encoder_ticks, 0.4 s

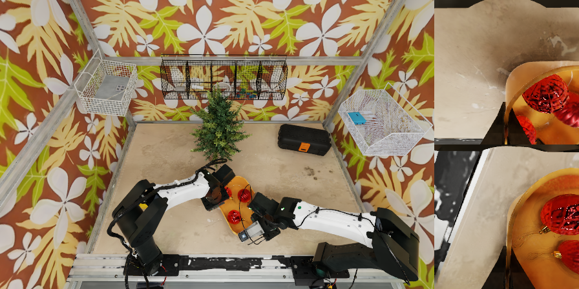R joints 57 77 41 -41 -4 -61, 124 -90 45, 7 22 -97, 87 47 17, 3. L joints -46 98 60 -42 1 -73, 228 68 47, 12 -14 -98, 45 -88 18, 3. Camera -122 62 883, 62 1 -78, 1 -100 0
2700,2922,2513,1586,2008,1353,3,1529,3160,2731,1571,2061,1216,3

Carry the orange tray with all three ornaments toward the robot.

2691,2946,2504,1624,1999,1350,0,1528,3174,2709,1602,2036,1214,0
